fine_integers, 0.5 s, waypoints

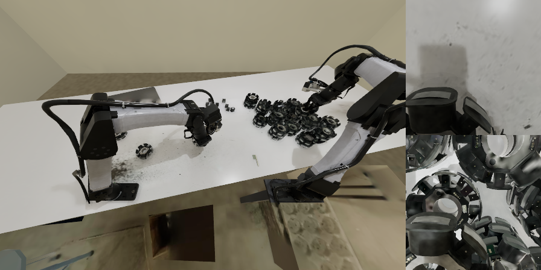R 411 -585 120, 13 6 -99, 36 -93 -1, 34. L 231 7 55, 10 -14 -99, -85 -53 -1, 35. Camera -61 1 573, 54 1 -84, 0 -100 -1
41095,-58518,11954,-30504,-5595,-2199,3381,23099,708,5479,26744,-14792,2360,3502

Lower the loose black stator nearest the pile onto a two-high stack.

41028,-58403,12438,-30537,-5633,-2469,0,23074,-1548,6840,26315,-14791,3022,0
